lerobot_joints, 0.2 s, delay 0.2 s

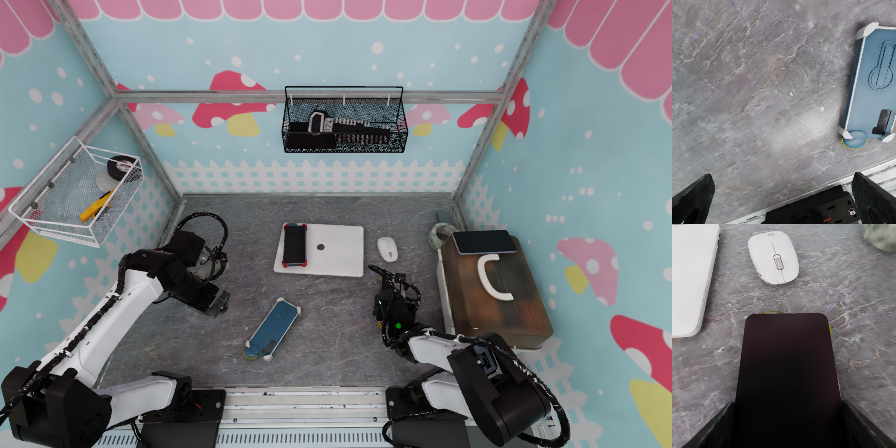R joints 25 72 11 19 25 21, 278 -255 40, 77 -11 -62, -14 -99 1, 75. L joints -11 70 61 -71 3 14, 219 256 157, 14 -7 -99, -42 -91 1, 100. Camera -115 -71 896, 63 -1 -78, -1 -100 1
{"right_j1.pos": 25.0, "right_j2.pos": 72.2, "right_j3.pos": 10.6, "right_j4.pos": 18.5, "right_j5.pos": 25.2, "right_j6.pos": 21.5, "right_grip.pos": 75, "left_j1.pos": -11.0, "left_j2.pos": 70.2, "left_j3.pos": 60.9, "left_j4.pos": -71.0, "left_j5.pos": 2.6, "left_j6.pos": 14.2, "left_grip.pos": 100}

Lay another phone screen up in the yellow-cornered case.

{"right_j1.pos": 25.0, "right_j2.pos": 72.2, "right_j3.pos": 9.9, "right_j4.pos": 18.6, "right_j5.pos": 25.2, "right_j6.pos": 21.7, "right_grip.pos": 65, "left_j1.pos": -11.0, "left_j2.pos": 70.2, "left_j3.pos": 60.9, "left_j4.pos": -71.0, "left_j5.pos": 2.6, "left_j6.pos": 14.2, "left_grip.pos": 100}
